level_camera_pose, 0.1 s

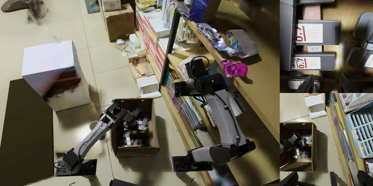R 234 669 452, -2 88 48, 100 0 4, 92. L -50 1274 479, 3 100 1, 100 -3 9, 40. Camera 837, 1 84 55, 100 -1 0
R559667363498588548600500504092 L488818370503600501600497509040

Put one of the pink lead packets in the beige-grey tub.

L487819369503600500600497507039
